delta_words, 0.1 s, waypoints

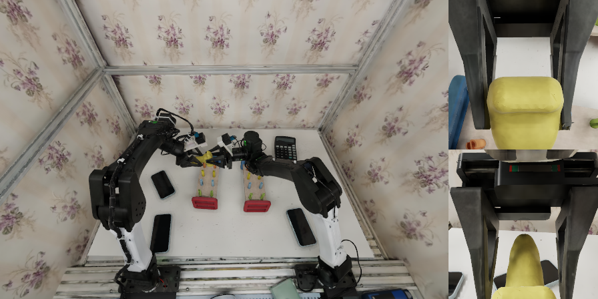R -58 595 445, -99 3 -11, -11 1 99, 37. L -95 601 442, 71 70 7, 10 0 -99, 53. Camera 793, 1 77 63, 100 -1 0

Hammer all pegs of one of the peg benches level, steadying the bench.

R right 1 tipaway 0 close 37 L left 2 down 6 near 4 ccw 1 tipright 1
